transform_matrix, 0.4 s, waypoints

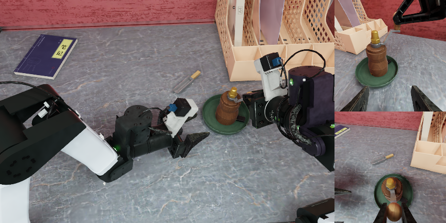R 291 -211 158, 77 31 -55, 33 -94 -7, 18. L 261 -92 91, 37 -91 -20, -92 -38 1, 60. Camera -117 4 714, 56 -3 -83, -5 -100 0
right matrix: 0.541 0.334 0.772 0.291 0.134 -0.940 0.312 -0.211 0.830 -0.065 -0.553 0.158; gripper: 0.018
left matrix: 0.089 -0.923 0.374 0.261 -0.183 -0.384 -0.905 -0.092 0.979 0.012 -0.203 0.091; gripper: 0.060

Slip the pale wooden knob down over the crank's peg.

right matrix: 0.518 0.394 0.759 0.287 0.159 -0.917 0.367 -0.193 0.840 -0.069 -0.538 0.161; gripper: 0.000
left matrix: 0.089 -0.923 0.374 0.261 -0.182 -0.384 -0.905 -0.092 0.979 0.012 -0.202 0.091
